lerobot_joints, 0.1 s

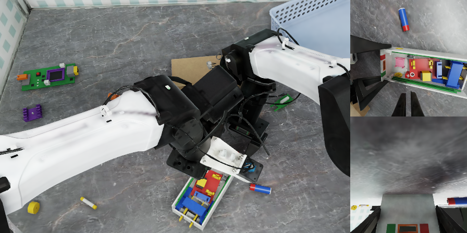R joints 31 136 104 -79 -32 54, 277 -35 32, -52 30 -80, -49 -87 0, 72. L joints -51 101 77 -54 4 67, 226 13 109, 7 -21 -98, -89 42 -15, 7. Camera -1 5 713, 47 11 -88, 6 -99 -9
{"right_j1.pos": 31.4, "right_j2.pos": 135.9, "right_j3.pos": 104.4, "right_j4.pos": -78.8, "right_j5.pos": -31.7, "right_j6.pos": 54.0, "right_grip.pos": 78, "left_j1.pos": -50.8, "left_j2.pos": 101.2, "left_j3.pos": 77.1, "left_j4.pos": -53.9, "left_j5.pos": 4.2, "left_j6.pos": 66.6, "left_grip.pos": 8}

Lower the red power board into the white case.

{"right_j1.pos": 31.4, "right_j2.pos": 135.8, "right_j3.pos": 104.5, "right_j4.pos": -78.9, "right_j5.pos": -30.6, "right_j6.pos": 53.5, "right_grip.pos": 67, "left_j1.pos": -50.8, "left_j2.pos": 102.4, "left_j3.pos": 76.7, "left_j4.pos": -55.3, "left_j5.pos": 4.3, "left_j6.pos": 66.6, "left_grip.pos": 1}
